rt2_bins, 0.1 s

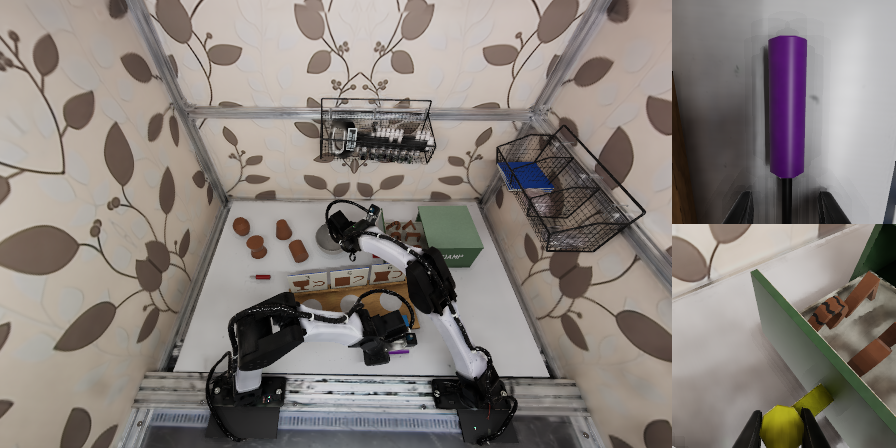R 489 -60 102, 67 -47 -57, -57 -82 0, 23. L 107 -65 14, 2 -28 -96, -100 -7 0, 38. Camera -124 55 898, 63 1 -77, 1 -100 -1

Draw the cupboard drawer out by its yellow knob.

0 128 128 128 128 128 128 208 128 128 128 128 128 128 147
